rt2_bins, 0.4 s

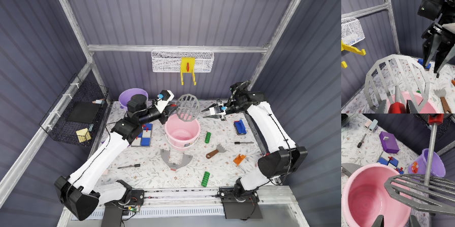R 301 -114 346, 9 89 -45, 81 20 56, 27. L 297 42 411, 54 -83 -15, -84 -52 -15, 22. Camera -141 71 878, 64 -2 -76, -2 -100 1

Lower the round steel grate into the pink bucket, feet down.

0 128 128 128 128 128 128 182 129 135 127 125 135 127 255
